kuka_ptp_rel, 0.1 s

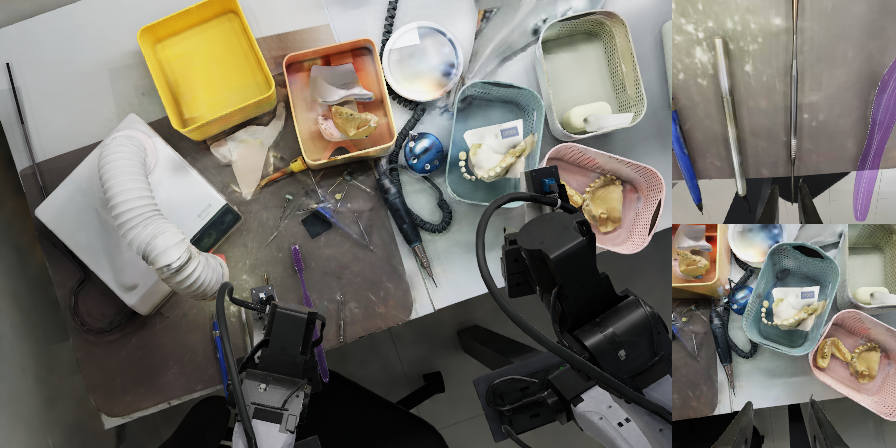R joints 11 58 61 -65 10 17, 235 -210 201, 49 -7 -87, -14 -99 0, 36. L joints -32 75 39 -51 -3 -24, 172 136 30, 7 3 -100, -13 -99 -4, 12. Camera 270 16 1163, 5 -2 -100, -34 -94 0

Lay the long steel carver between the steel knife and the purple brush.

R: GRIP(36.9)
L: PTP_REL {A1 -0.21, A2 -1.29, A3 2.32, A4 -3.60, A5 -0.28, A6 -0.46}
L: GRIP(19.3)
